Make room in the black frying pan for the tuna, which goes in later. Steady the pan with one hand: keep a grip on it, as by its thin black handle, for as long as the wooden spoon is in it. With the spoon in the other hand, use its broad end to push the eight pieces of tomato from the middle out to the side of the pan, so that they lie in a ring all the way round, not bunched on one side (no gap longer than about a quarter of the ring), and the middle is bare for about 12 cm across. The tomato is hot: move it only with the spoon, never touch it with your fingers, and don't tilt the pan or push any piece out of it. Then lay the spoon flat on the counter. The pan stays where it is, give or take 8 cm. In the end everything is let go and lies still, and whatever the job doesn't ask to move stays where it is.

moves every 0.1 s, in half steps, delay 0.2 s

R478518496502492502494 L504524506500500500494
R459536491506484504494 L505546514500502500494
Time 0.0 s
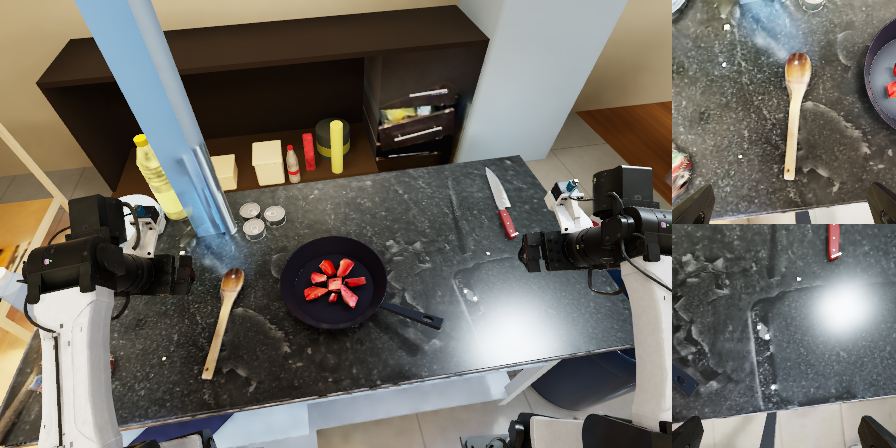C550 R598642351500587549600499503094 L420643342498588547600501503094

R423566484511468509490 L508582525502502500489
R399574487521458514493 L512596535508504501492
R384578494529448518491 L513602541514504501489
R379576503535442521494 L512600551518502501493
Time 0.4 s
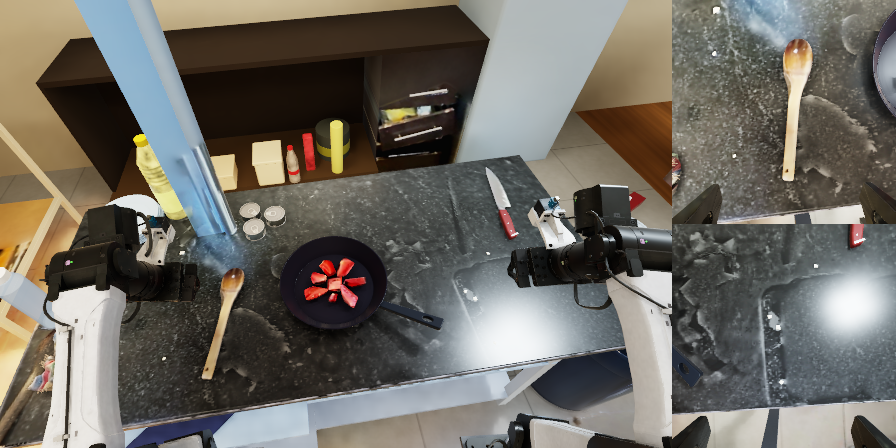C550 R589655346492588546599502514083 L421658343500591542600500501082

R381578513540438523491 L510596557522502502489
R380578517544432525493 L510596559524504504493
R384576522550424528490 L506596559524504502489
R386572526556418530493 L506596559524504502493
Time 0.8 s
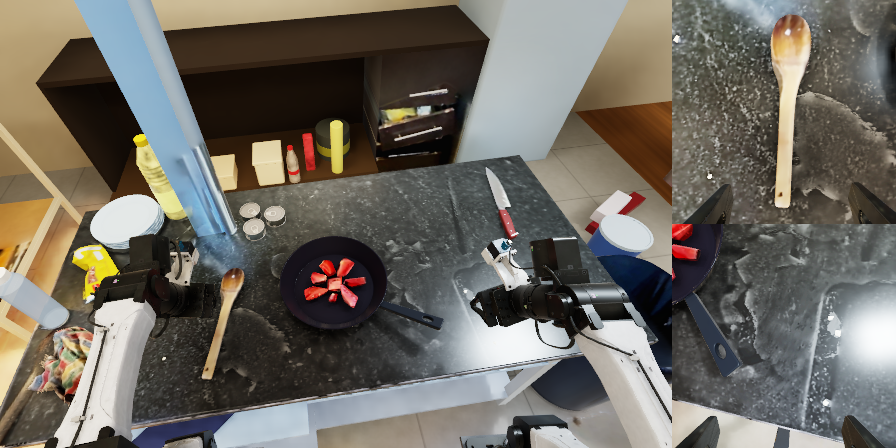C550 R572674342470582548590509542072 L424680347501591541600499499069

R402554529558420530491 L504586554522504502489
R413532532558424530494 L505578548520506499493
R435504533554438528500 L503554542520506499500
R452492531550448524500 L503536536520506499500
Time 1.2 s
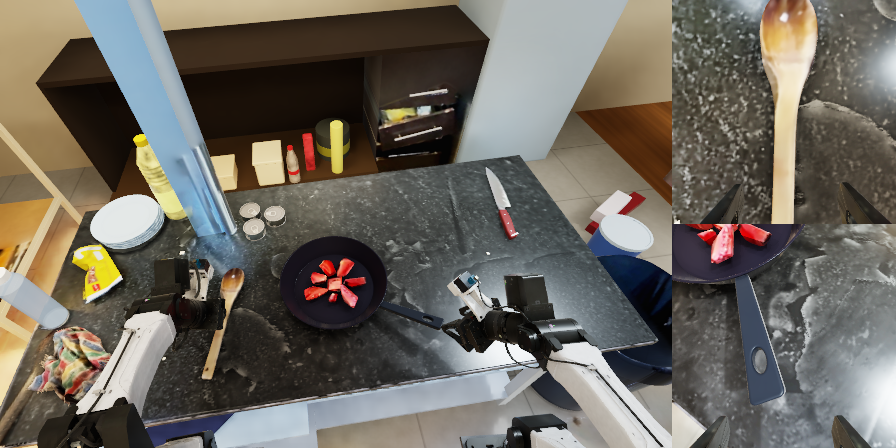C550 R559692342444570543569511571060 L424698350502590544600500497055

R466478522539464517500 L504514530516506499500
R475474512529476512500 L504500522512506499500
R482474505519484509500 L505494518508504499500
R488482501512490507500 L505496510506504498500
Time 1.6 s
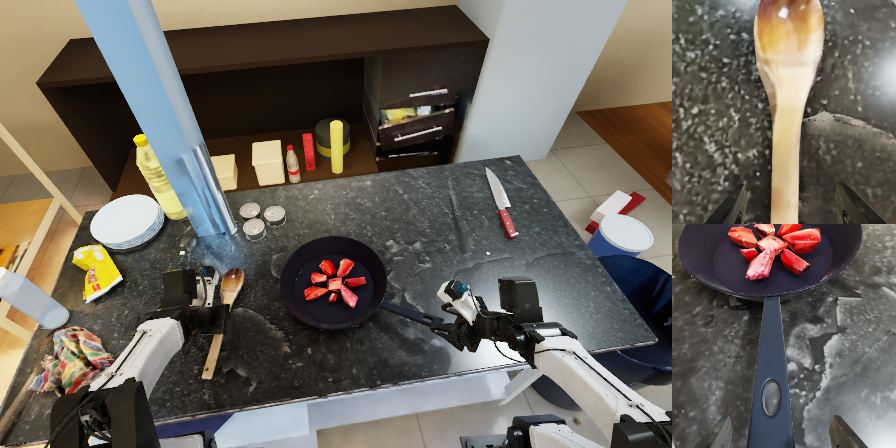C550 R555694346431559543555503584060 L424704353502587550600500496055

R490488497508492507500 L506498506
R492490495506492506500 L506500504
R494492496504494506500 L506502500
R496496498 L504502498
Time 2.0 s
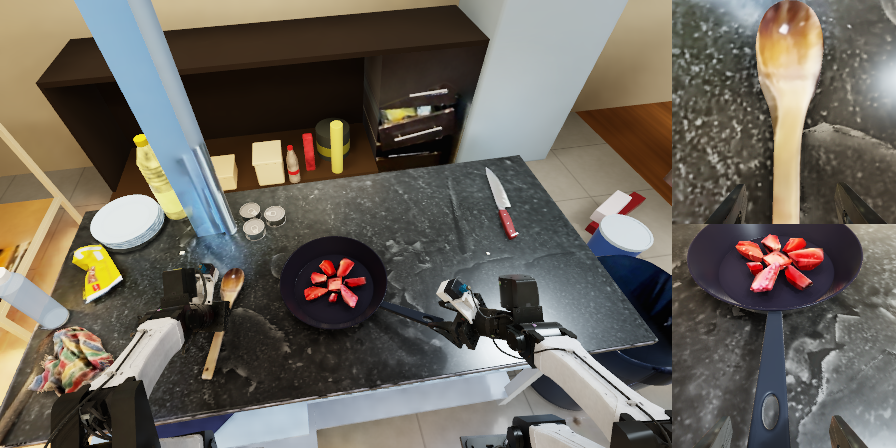C550 R554692346429555543552501586060 L424703355502585552600500496055

L502502498
hold
hold
hold
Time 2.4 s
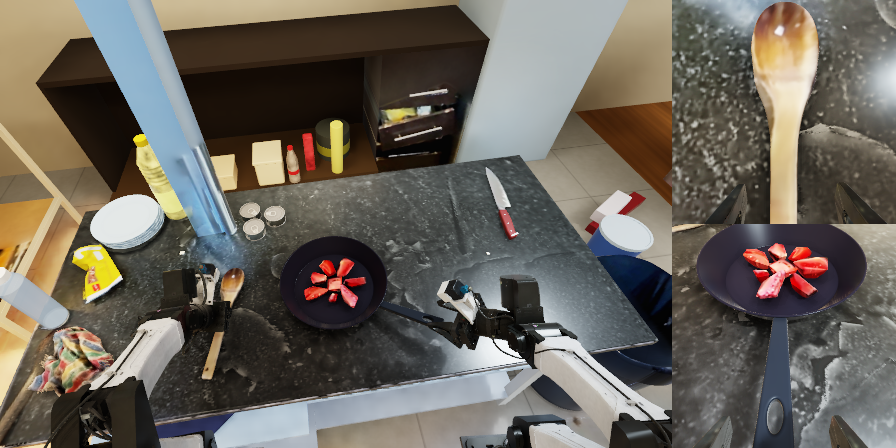C550 R553691346427553542550501587060 L425703355503585552600499495055

hold
R494510502 L496512500
R488516505498502498500 L494524502
R477530510498504498500 L492544501498502500500
R471538518498506498500 L494556504
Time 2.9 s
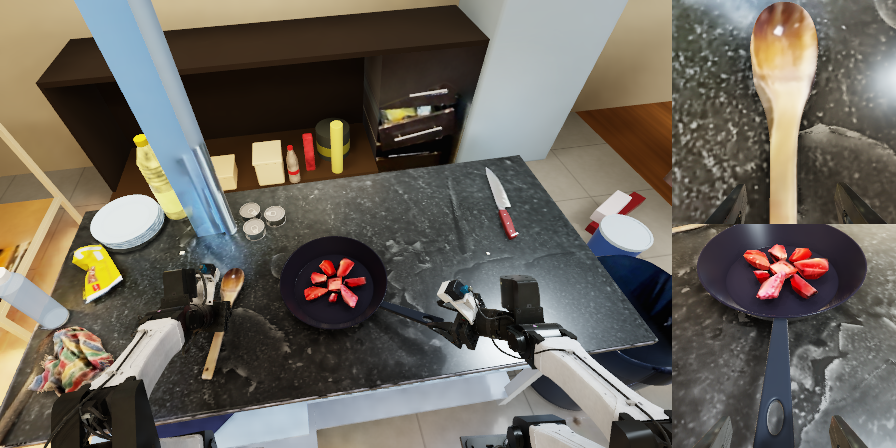C550 R553692346426553542550501587060 L425704355503585552600499494055

R470542524500510498500 L491554507502502502495
R471540534502512498500 L493548510506500502495
R477526536506512498500 L493534516510500503500
R483518537508512499500 L493526516510498501500
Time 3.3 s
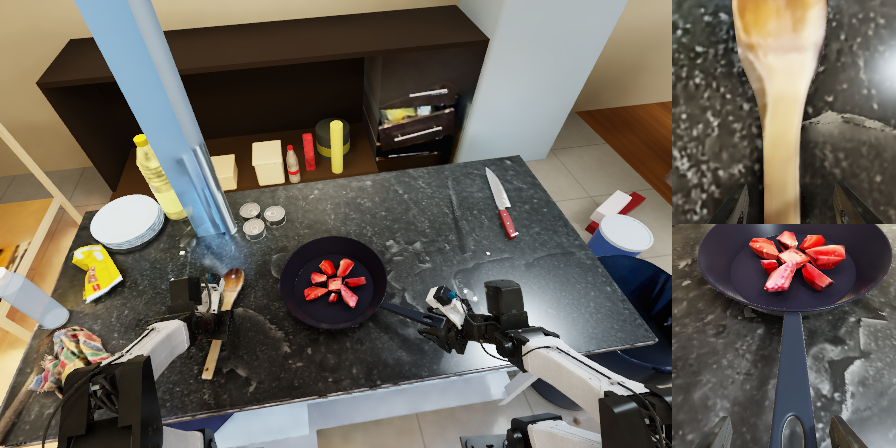C550 R547700346426555539549504587060 L425715353505588548600499493051

R494500530508510499485 L493524510
R501492520508508499485 L496530498
R503490514504508498492 L499530486494498498500
R503494510504506498500 L499530480490498497500
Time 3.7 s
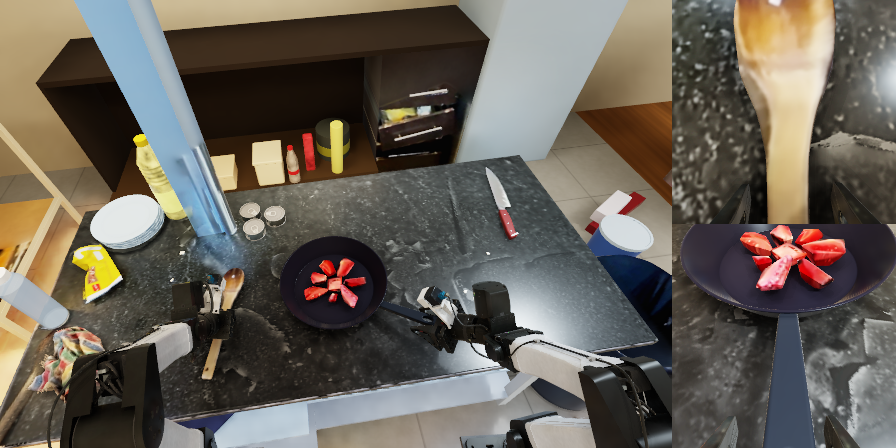C550 R545702348427554542551502586046 L424716358503583556600501492051

R503494510502506498500 L500530474486498497500
R503494510502506498500 L500530472484498497500
R503496508502506498460 L500530470484498497460
R503496508502506498460 L500530470484498497460
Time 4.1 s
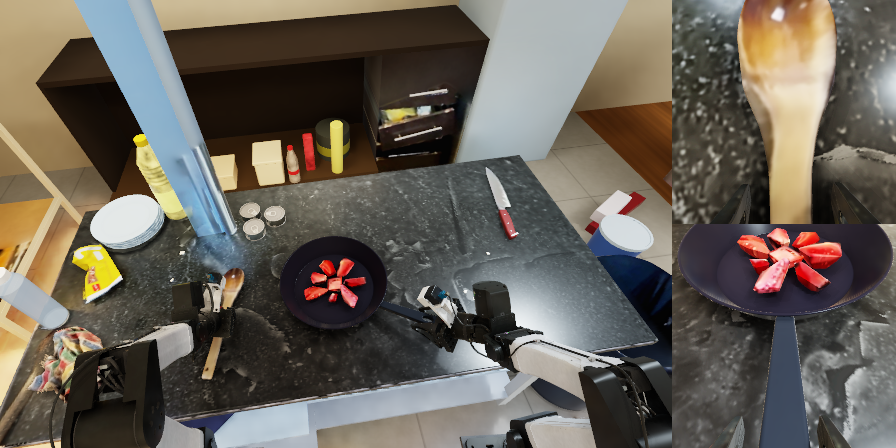C550 R545702349427554542551502586046 L424716359504582558600501492051

R503496508502504498474 L504528470484498497468
R501496508502504498476 L506530468484498497475
R501496508502504498475 L504530468484498497475
R502496506502504498475 L504530468484498497475
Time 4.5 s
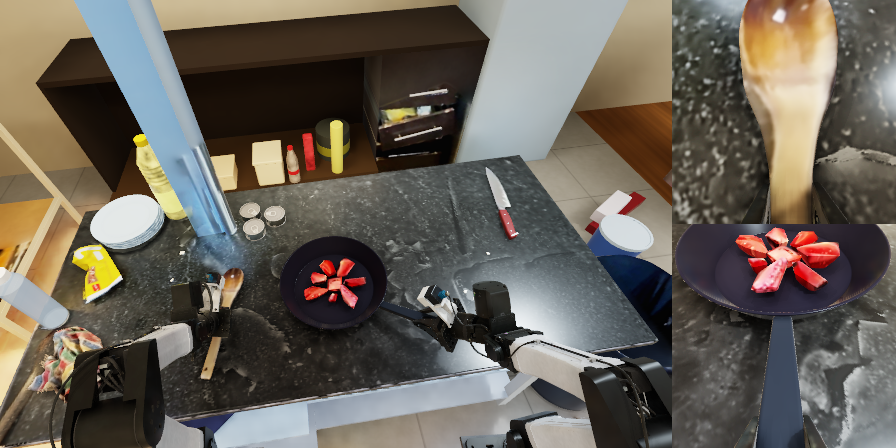C550 R545702349427554543552502586025 L423716359503581558600502492026

R502496506 L504530468484498497490
R502494506 L504530468484498497490
R504496506 L506530468484498497490
R504496506 L506530468484498497490
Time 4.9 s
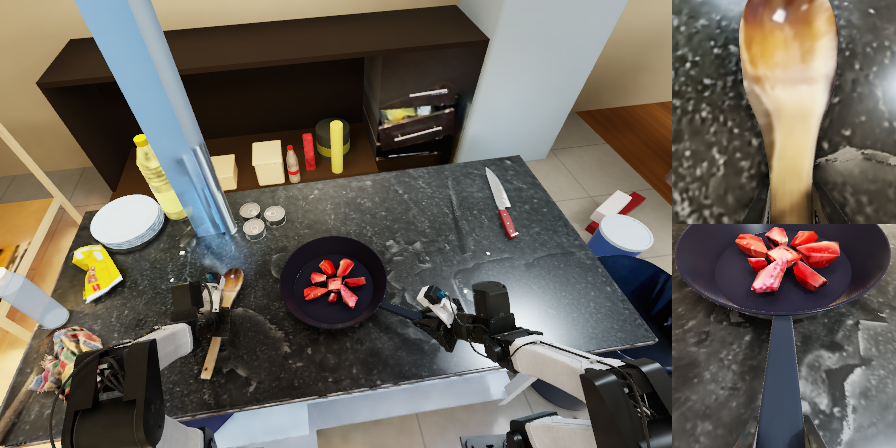C550 R545702349428554543552502585025 L423716359503581558600502492026

R502496506 L504530468484498497490
R502496506 L504530468484498497490
R502496506 L504530468484498497490
R502496506 L504530468484498497490
R500496504 L506530468484498497490
R500496504 L504530468484498497490
R500496504 L504530468484498497490
R502496504 L506530468484498497490
R502496504 L506530468484498497490
R502496504 L504530468484498497490
R500500500500500500490 L500500500500500500490
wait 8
L502474498
L502446498
L525404492495496484490
L545366491494490468490
L577350489492482447490
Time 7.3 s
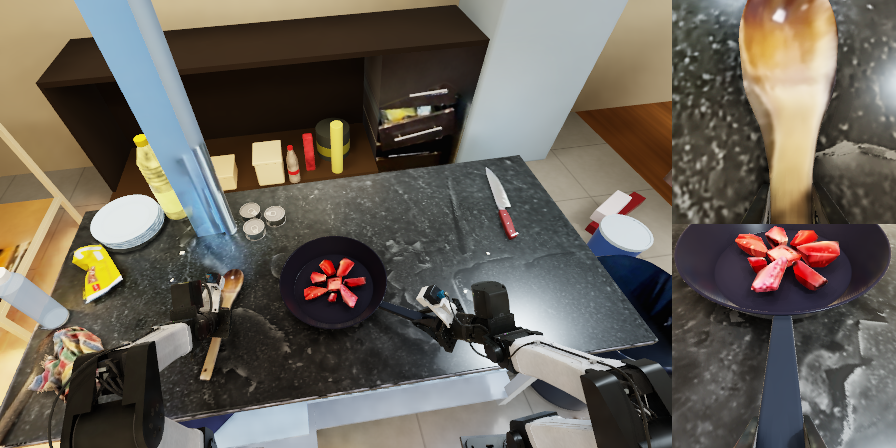C550 R545702349428555543552502585025 L425711357505584554600498493026

L606358478483478433490
L629386459468474421490
L638402450456470419490
L642402452448466418490
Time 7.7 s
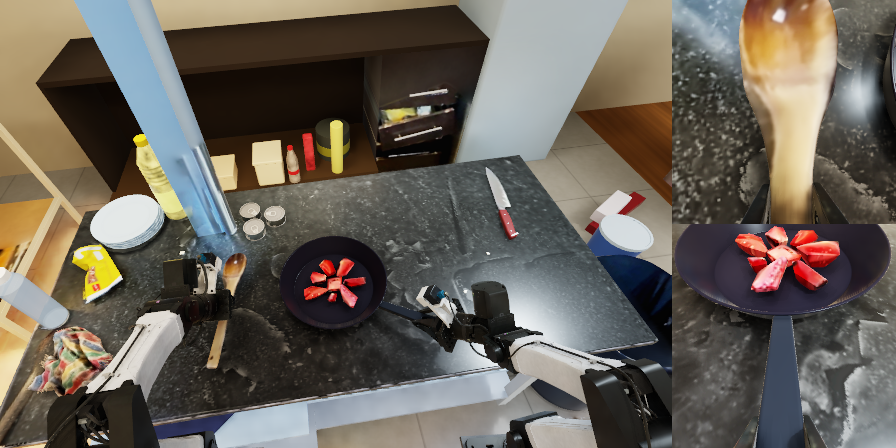C550 R545702349428555543552502585025 L437693357522583552597474500026

L642396456446464420490
L639398466437460421490
L636408472429460425490
L630420481419460428490
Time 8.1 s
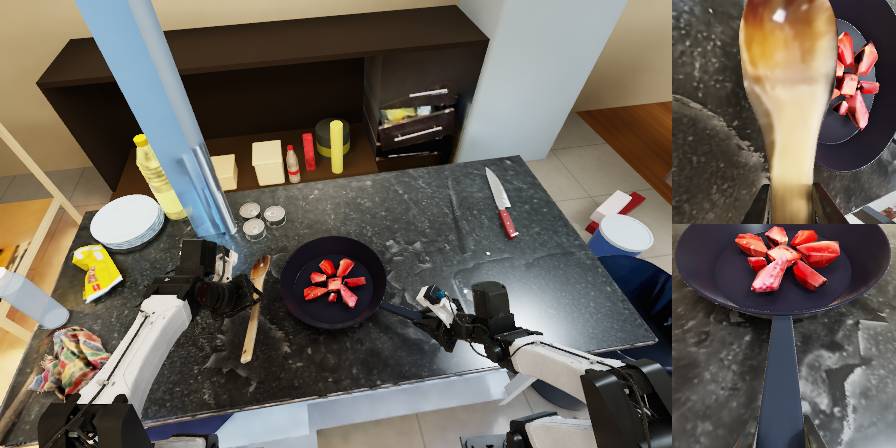C550 R545702349428555543552502585025 L459680352547580536580443522026

L621424489415462434490
L604434503410462439490
L593442513408466443490
L569460519413470452490
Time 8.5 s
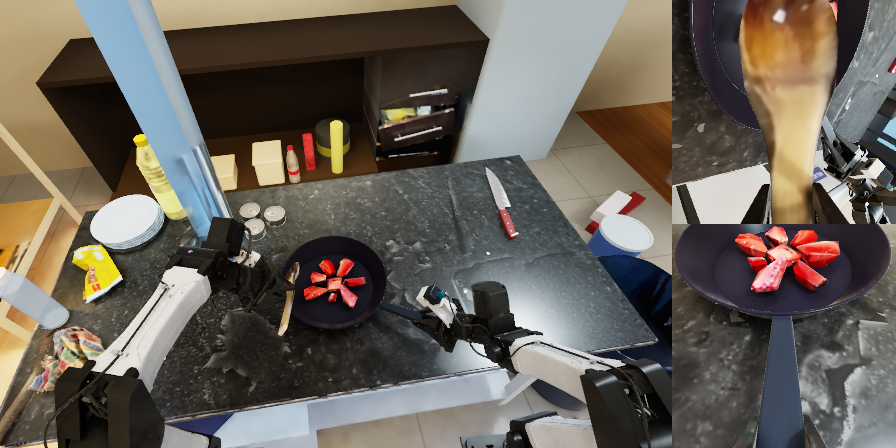C550 R545702349428555543552502585025 L477672352567573515553439558026

L553472520421476458490
L533486508444484470490
L522494502463490479490
L514488495481494487490
